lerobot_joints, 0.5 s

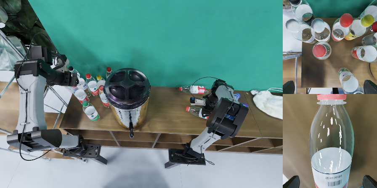R joints -24 101 71 -61 2 -99, 281 -442 360, -2 -3 -100, 96 -26 -1, 84. L joints 14 78 98 -83 6 11, 282 359 594, 46 0 -89, 2 -100 1, 92. Camera -130 -30 1155, 54 1 -84, 5 -100 2
{"right_j1.pos": -24.2, "right_j2.pos": 100.7, "right_j3.pos": 71.2, "right_j4.pos": -60.6, "right_j5.pos": 2.0, "right_j6.pos": -98.9, "right_grip.pos": 91, "left_j1.pos": 13.6, "left_j2.pos": 78.0, "left_j3.pos": 98.0, "left_j4.pos": -83.0, "left_j5.pos": 6.4, "left_j6.pos": 11.0, "left_grip.pos": 100}

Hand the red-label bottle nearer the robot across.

{"right_j1.pos": -23.6, "right_j2.pos": 104.2, "right_j3.pos": 65.3, "right_j4.pos": -52.1, "right_j5.pos": 2.0, "right_j6.pos": -97.8, "right_grip.pos": 86, "left_j1.pos": 13.6, "left_j2.pos": 78.0, "left_j3.pos": 98.0, "left_j4.pos": -83.0, "left_j5.pos": 6.4, "left_j6.pos": 11.0, "left_grip.pos": 100}
